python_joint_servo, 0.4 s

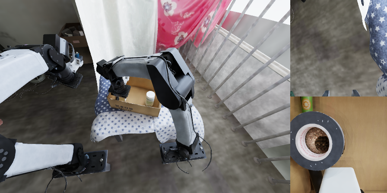R joints 45 118 92 -56 8 65, 313 55 82, 20 -1 -98, -34 -94 -6, 39. L joints 1 79 66 -50 -15 24, 329 282 192, 43 28 -86, -23 -89 -40, 27. Camera -65 -17 580, 59 -10 -80, -11 -99 4
right.servo_j([0.794, 2.064, 1.604, -0.977, 0.144, 1.133])
right.gripper.move(0.039)
left.servo_j([0.016, 1.379, 1.148, -0.872, -0.268, 0.412])
left.gripper.move(0.027)

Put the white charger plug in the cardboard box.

right.servo_j([0.791, 2.131, 1.654, -0.966, 0.122, 1.112])
right.gripper.move(0.027)
